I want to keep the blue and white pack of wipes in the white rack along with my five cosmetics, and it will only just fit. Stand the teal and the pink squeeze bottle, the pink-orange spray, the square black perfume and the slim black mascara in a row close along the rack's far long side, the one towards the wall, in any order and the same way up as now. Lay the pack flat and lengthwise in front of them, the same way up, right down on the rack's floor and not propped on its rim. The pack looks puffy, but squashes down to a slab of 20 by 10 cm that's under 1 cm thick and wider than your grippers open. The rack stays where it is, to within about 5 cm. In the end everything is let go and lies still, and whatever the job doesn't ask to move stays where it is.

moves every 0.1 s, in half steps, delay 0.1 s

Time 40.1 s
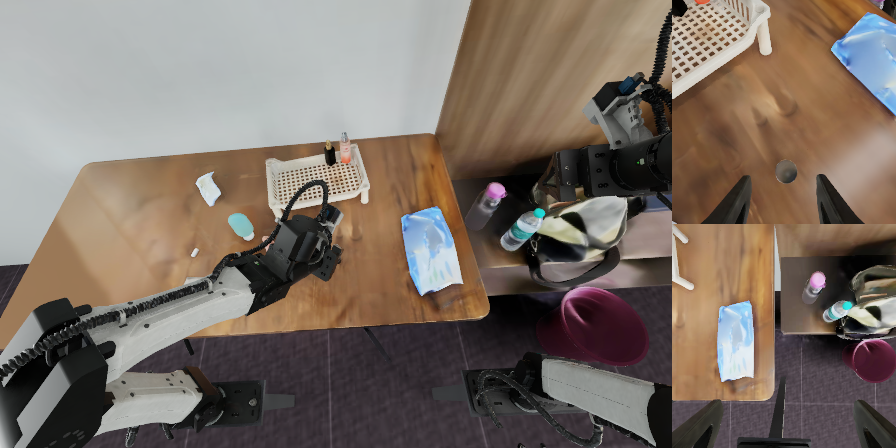C559 R586596324497588547600501505094 L487651326539570560584499446047

L510564512
L505548507
L505534507
L505522507
L503516505
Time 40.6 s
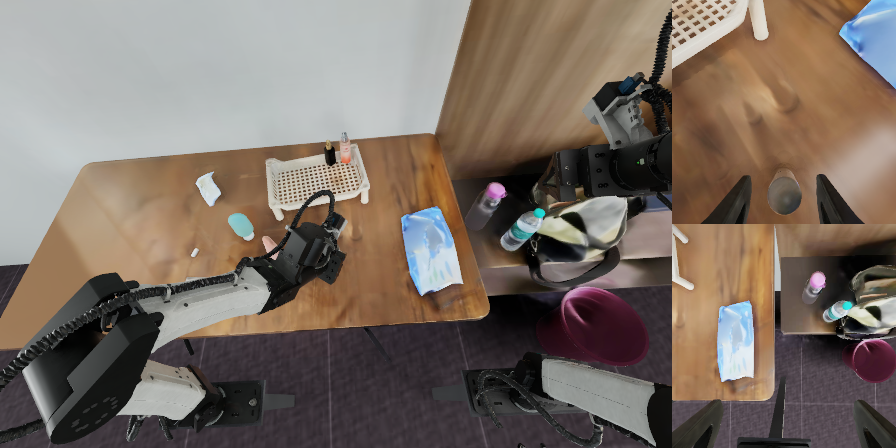C559 R586596324497588547600501505094 L489659328539570560584499446047

L500520502
L498522500
L498524500495500503492
L498524498495500505492
L498520498495500503484
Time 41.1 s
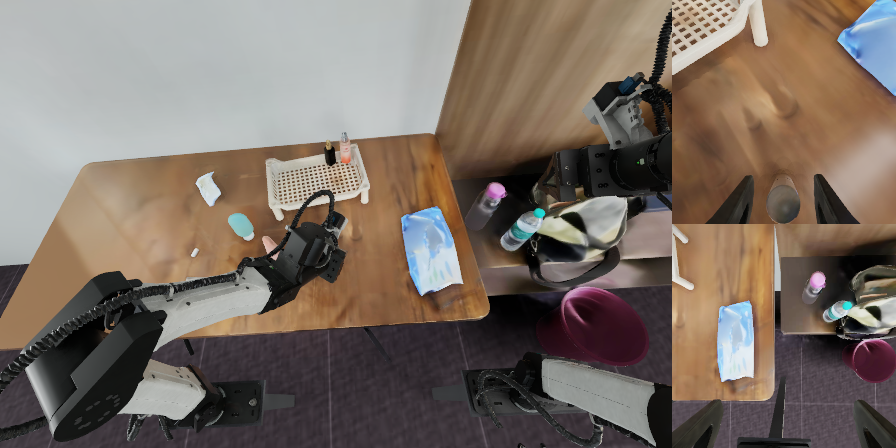C559 R586596324497588547600501505094 L489659328539569560584499446041

L498512500498500502484
L498504500500500502484
L500502500500500500484
L496488497500500500486
L493476495500500500488
